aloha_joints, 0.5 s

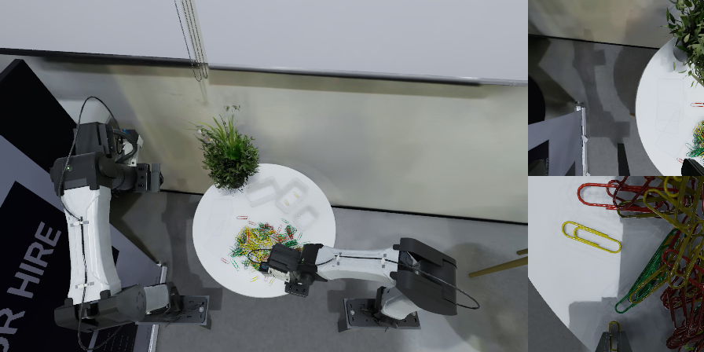R joints 71 91 48 -41 -1 -7, 83 -54 14, 2 10 -99, 98 -20 0, 7. L joints 13 76 99 -85 7 10, 271 352 306, 47 -1 -88, 1 -100 2, 92. Camera -106 18 924, 53 3 -84, 2 -100 -2
[0.223, 1.333, 1.723, -1.480, 0.117, 0.180, 1.00, 1.243, 1.591, 0.833, -0.711, -0.014, -0.118, 0.07]

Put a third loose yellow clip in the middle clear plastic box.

[0.223, 1.333, 1.723, -1.480, 0.117, 0.180, 1.00, 1.237, 1.536, 0.919, -0.847, -0.018, -0.124, 0.00]
